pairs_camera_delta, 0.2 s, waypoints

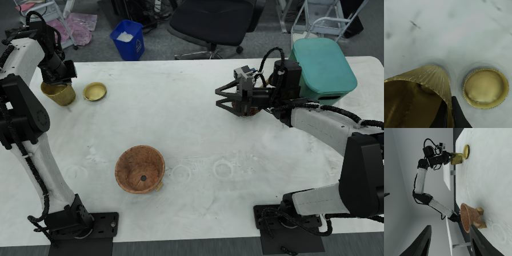R 81 -89 637, -98 -3 17, 14 49 86, 53. L -463 -169 816, -16 25 96, 93 -28 23, 7. Camera 728, 1 -47 -89

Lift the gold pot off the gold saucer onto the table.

R: position x=+0 y=+0 z=+0 grip=-1 | L: position x=+1 y=+2 z=+0 rotation rx=-0.5 ry=+0.1 rz=+0.0 grip=+23
